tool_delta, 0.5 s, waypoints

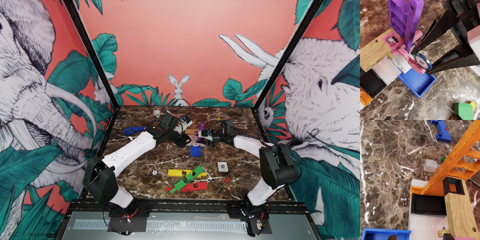R 120 739 472, -87 46 20, 5 -33 94, 39. L 39 667 431, 60 72 35, 65 -20 -73, 53. Camera 874, 1 77 64, 100 -1 0

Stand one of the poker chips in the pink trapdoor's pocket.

R484497511509501518487 L500500500500500500501
